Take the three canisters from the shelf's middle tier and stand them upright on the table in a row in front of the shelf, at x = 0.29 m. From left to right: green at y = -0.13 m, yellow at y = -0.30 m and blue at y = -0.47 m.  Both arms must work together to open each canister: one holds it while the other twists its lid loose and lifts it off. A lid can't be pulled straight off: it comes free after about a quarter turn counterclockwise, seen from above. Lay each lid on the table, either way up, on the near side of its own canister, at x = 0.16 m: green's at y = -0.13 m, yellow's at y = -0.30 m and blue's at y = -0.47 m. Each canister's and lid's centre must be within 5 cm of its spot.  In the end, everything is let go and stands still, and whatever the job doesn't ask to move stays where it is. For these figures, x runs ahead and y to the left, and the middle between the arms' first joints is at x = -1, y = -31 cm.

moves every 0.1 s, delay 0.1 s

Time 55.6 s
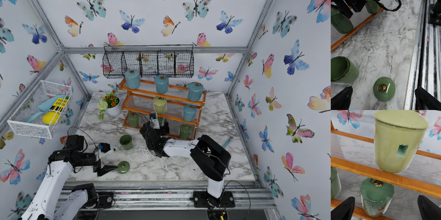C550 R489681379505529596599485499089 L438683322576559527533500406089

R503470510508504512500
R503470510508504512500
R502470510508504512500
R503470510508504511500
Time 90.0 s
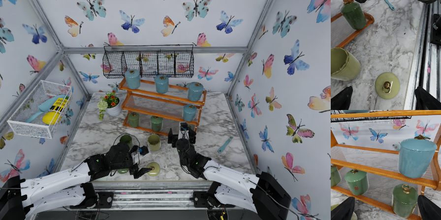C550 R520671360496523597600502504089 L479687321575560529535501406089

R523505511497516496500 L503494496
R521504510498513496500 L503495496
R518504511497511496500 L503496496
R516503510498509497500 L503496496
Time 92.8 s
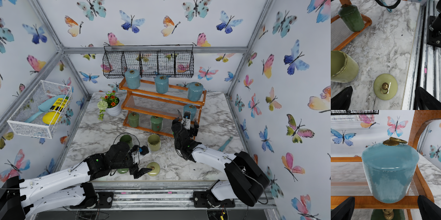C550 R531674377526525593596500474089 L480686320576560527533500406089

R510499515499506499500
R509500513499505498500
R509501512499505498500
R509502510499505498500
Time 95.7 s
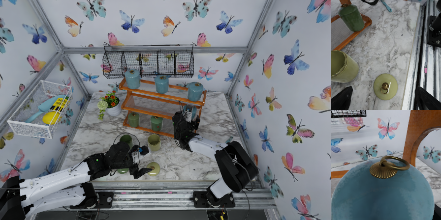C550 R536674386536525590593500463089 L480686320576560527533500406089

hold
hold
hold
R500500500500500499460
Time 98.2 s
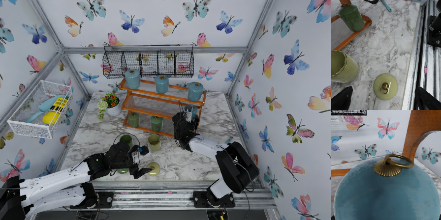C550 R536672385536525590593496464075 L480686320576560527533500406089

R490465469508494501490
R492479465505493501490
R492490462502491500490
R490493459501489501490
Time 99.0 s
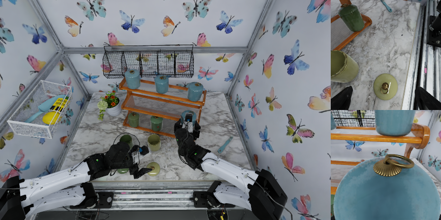C550 R529663364513520597599495488075 L480686320576560527533500406089

R470498484504469502490
R468495485505468504490
R466492485506467505490
R467489485507467506490
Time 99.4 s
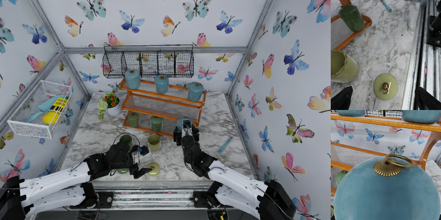C550 R524667359491523597599493511075 L480686320576560527533500406089

R467487484508467506490
R466486482508466507490
R465485481509465507490
R465483480509465507490
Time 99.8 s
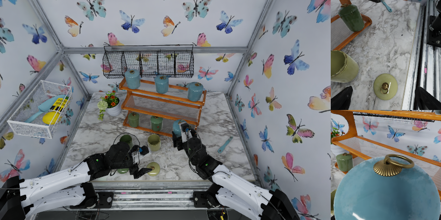C550 R517671355462525589591494540075 L480686320576560527533500406089

R464482478510464507490
R464480477510464508490
R464479475511463508490
R465480475511463508490
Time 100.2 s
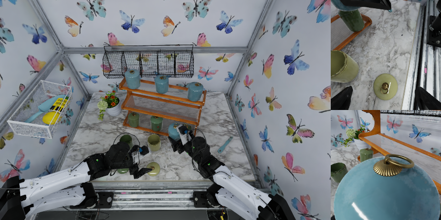C550 R512672352442525577579497561075 L480686320576560527533500406089

R465482474511463507490
R466483472511463507490
R468482471511463507490
R469480471512463507490
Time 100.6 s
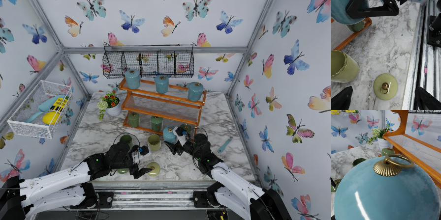C550 R504675347419524554556500583075 L480686320576560527533500406089

R470478471513463507490
R471475472514463508490
R472471473515463509490 L495491505500504500500
R473472474514464509490 L491483511500509500500
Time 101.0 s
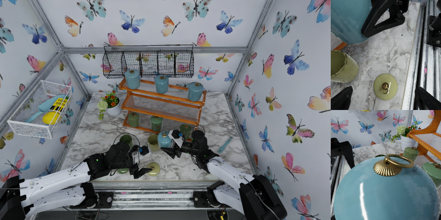C550 R497677341407523528530502596075 L479686320576560526532500405089

R475475473513464509490 L487471517500514499500
R477479472512465508490 L486466517500520499500
R483482475511471507490 L489476505499519500500
R486485474509473506490 L489479499498522500500
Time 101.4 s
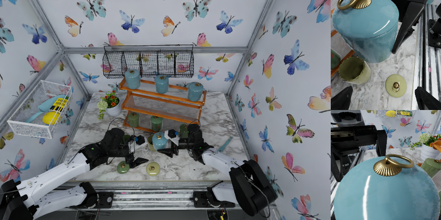C550 R491675339402520507507498600075 L475676330578559523527502404089

R486488473507473506490 L486479498497524501500
R486490474505474505490 L486476502497523500500
R487492474504475505490 L491474503498525500500
R488493473503476505490 L497477495497529500500
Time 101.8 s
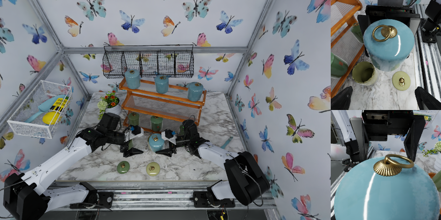C550 R487674336402519489487493599075 L471667337580560508508503400089

R492493476503480505490 L499486490496523500500
R495499480500485503490 L506492486495521500500
R498502483498489502490 L510497481495519500500
R498502485497491502490 L512496485495515499500
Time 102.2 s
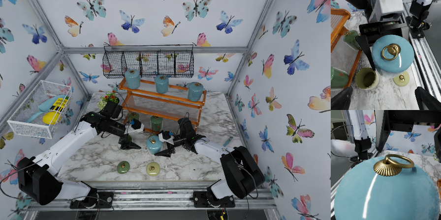C550 R485676334404520480478493597075 L472663339579561493489503401089

R498502487496492501490 L513497486495513499500
R497501489497494501490 L511497486495511499500
R497501490497494501490 L512496489496510499500
R497500491497495502490 L510497490496508499500
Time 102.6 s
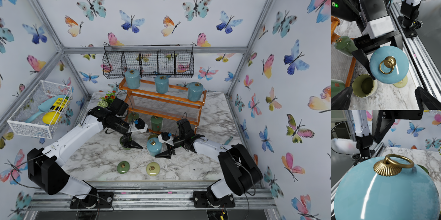C550 R485680333405523478477498597075 L477662338577562483476503403089

R497500492497496502490 L507498490495506499500
R497500493498496502490 L506498490495505499500
R497501492497496501490 L506498491495505499500
R498502492497496501490 L506498491495505499500
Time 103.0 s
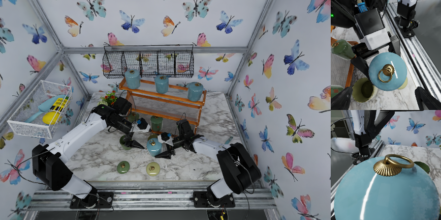C550 R485682333405525479478500598075 L478662337576562480473503404089

R498499491497496502490 L504498491495504499500
R497496490498495503490 L502498491495503499500
R497495490498495504490 L501498491495502499500
R497495490498495504490 L502497492495502499500
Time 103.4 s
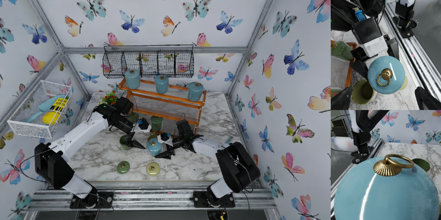C550 R485683334406527480479501598075 L479663337575562479471503404089

R497495490498495504490 L502497492496502499500
R497494490499495504490 L502497492496502499500
R497494489499494504490 L501499492495502499500
R497494489499494504490 L501498493495502499500
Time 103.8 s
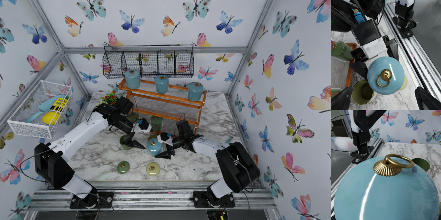C550 R485683334406527480480502598075 L479662337575562478470503405089

R497494489499494504490 L501499493495501499500
R497494489499494504490 L501498493495501499500
R497494489499494504490 L501499493495501499500
R497494489499494504490 L501498493495501499500
R497494489499494504490 L501499493495501499500
R497494489499494504490 L501499493495501499500
R498494490499495504490 L501499493495501499500
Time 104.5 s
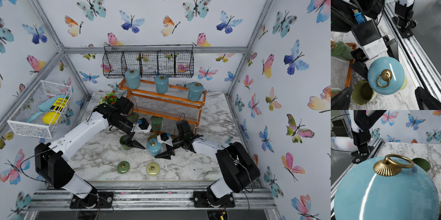C550 R485683333406527479479502598075 L479662337575562478470503405089

R499494492499496504490 L501498493495501499500
R499494493499496504490 L501498493495501499500
R499494493499496504490 L501499493496501499500
R499494493499496504490 L501499494496501499500
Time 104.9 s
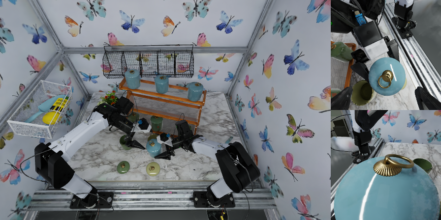C550 R485683333406527479478502598075 L479662337575562478470502405089

R499494493499496504490 L501499494496501499500
R499494493499496504490 L501499494496501499500
R500495494499496504490 L501499494496501499500
R500497496499498502490 L501499494496501499500
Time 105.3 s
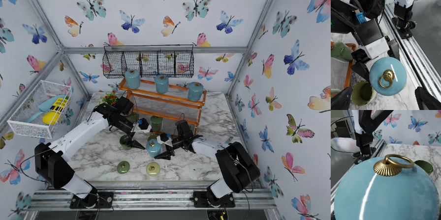C550 R484682332406524476476501597075 L479662336575561477470502405089

R501499497 L501500495497501500500
L501500496
L500500496
L500500497
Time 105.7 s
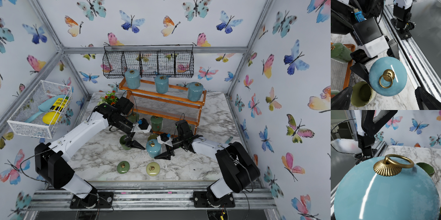C550 R484682332406524476475501597075 L480662336575561476469501405089

L500500497
L501500497
L501500498
L501500498
L501500498
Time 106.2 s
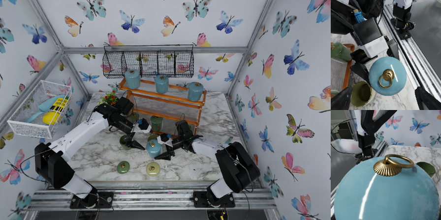C550 R485682331406524476475502597075 L480662336575561476469501405089

L501500497
L500500498
L500500498
L500500498
L500499498
L504505496499502500500
L508510494499505500500
L508510495499505500500
L509512495499505500500
L508510495500505500500
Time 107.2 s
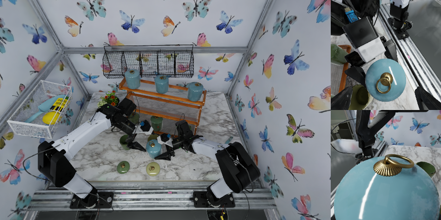C550 R485682331406524476475502597075 L482664334574562472466499406089

L508508495500505500500
L508508495500504500500
L507507496500504500500
L508506496500504500500
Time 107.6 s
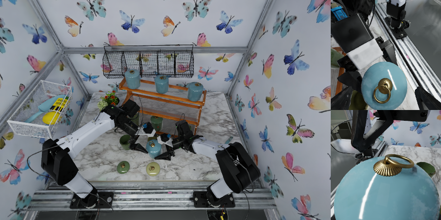C550 R485682331406524476475502597075 L484666333572562469461499408089

L506505498500503500500
L506504498500503500500
L507502498501503499500
L506500498502503499500
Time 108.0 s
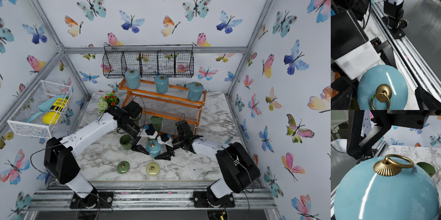C550 R485682331406524476475502597075 L486668332571562467459498409089

L505500499
L503500501
L502500502
L502500502
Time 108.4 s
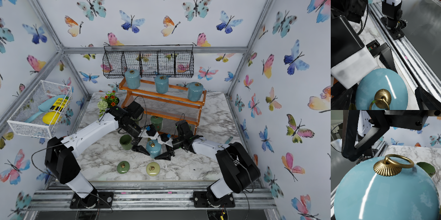C550 R485682331406524476475502597075 L487668331570562466457498410089

L502500502
L501500502
hold
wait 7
L501500500500500500460
